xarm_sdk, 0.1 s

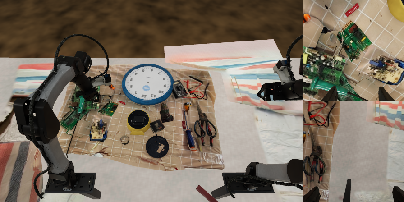R 270 -440 312, 47 0 -88, 3 -100 2, 93. L 367 314 161, 8 -18 -98, -90 -44 1, 52. Camera -146 42 876, 56 -1 -83, 0 -100 1
right.set_servo_cartesian([270.2, -439.9, 312.4, 178.9, -28.3, 2.1])
right.set_gripper_position(850)
left.set_servo_cartesian([366.9, 314.3, 161.1, 179.3, -11.5, -63.6])
left.set_gripper_position(478)

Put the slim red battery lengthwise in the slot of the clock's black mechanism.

left.set_servo_cartesian([392.5, 271.7, 122.4, 181.0, -6.4, -88.9])
left.set_gripper_position(396)
